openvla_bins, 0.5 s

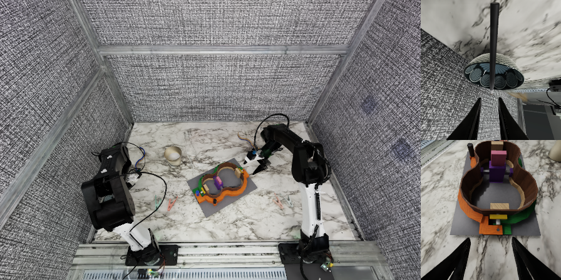R 202 139 949, -60 72 34, -50 -68 54, 65. L -415 237 811, -42 78 46, 76 58 -29, 26. Camera 880, 0 -64 -77

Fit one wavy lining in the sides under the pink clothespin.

128 128 128 128 128 128 184 128 128 128 128 128 128 77
